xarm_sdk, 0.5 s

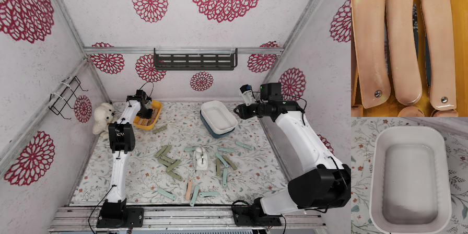R 423 -263 272, 65 25 -71, 35 -93 0, 35. L 579 244 30, 30 -16 -94, -29 -95 7, 22. Camera -58 64 792, 64 -1 -77, -1 -100 1
right.set_servo_cartesian([422.8, -263.3, 271.6, 180.0, -44.4, 20.8])
right.set_gripper_position(321)
left.set_servo_cartesian([579.5, 244.3, 29.9, 176.0, -19.6, -15.7])
left.set_gripper_position(200)

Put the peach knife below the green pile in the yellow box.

right.set_servo_cartesian([422.7, -263.5, 271.5, 180.0, -44.4, 20.8])
right.set_gripper_position(324)
left.set_servo_cartesian([581.1, 244.2, 47.5, 176.2, -21.0, -15.8])
left.set_gripper_position(342)
